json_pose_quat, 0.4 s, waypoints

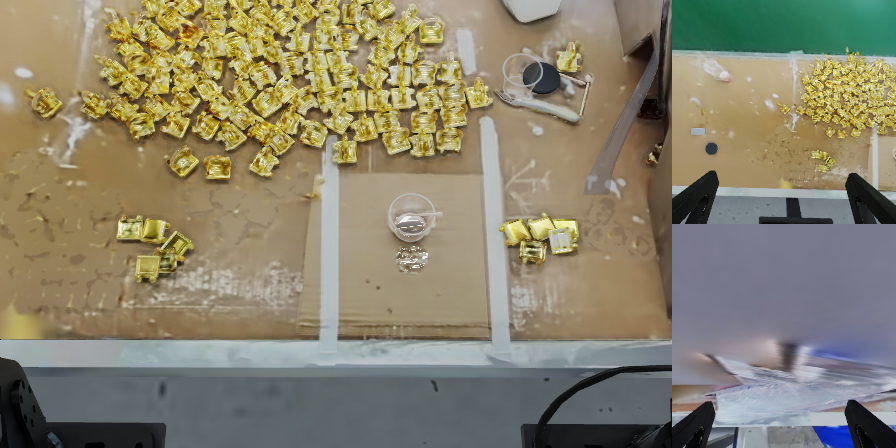R 105 -529 241, 83 -2 -56, -1 -100 3, 95. L 279 295 326, 49 0 -87, 1 -100 0, 95. Camera -114 0 721, 43 1 -90, 1 -100 -1
{"right": {"position": [0.105, -0.529, 0.241], "rotation": [0.017, 0.883, 0.005, 0.469], "gripper": 0.095}, "left": {"position": [0.279, 0.295, 0.326], "rotation": [0.001, -0.967, -0.005, -0.253], "gripper": 0.095}}

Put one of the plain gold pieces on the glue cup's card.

{"left": {"position": [0.275, 0.285, 0.304], "rotation": [-0.026, -0.970, 0.119, -0.212], "gripper": 0.035}}
